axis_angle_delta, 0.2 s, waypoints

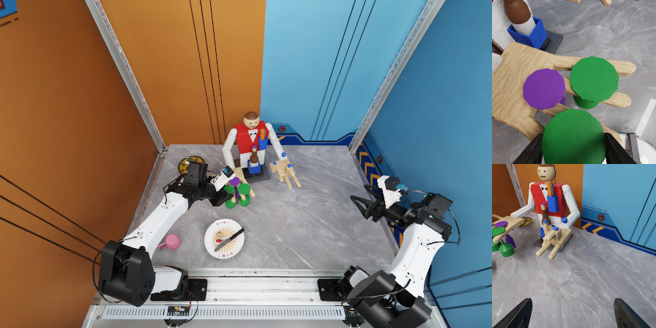R 249 -335 286, 80 55 -25, 56 -83 0, 74. L 319 138 186, 42 -58 -70, -82 -57 -2, 55. Camera -123 55 885, 64 1 -77, 0 -100 -1

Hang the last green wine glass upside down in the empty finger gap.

right position: 0.0 0.0 0.0; rotation: 0.67 0.62 -0.40 0.1; gripper: 7.5
left position: -0.3 0.1 -1.1; rotation: 0.16 0.98 0.07 1.1; gripper: 1.4
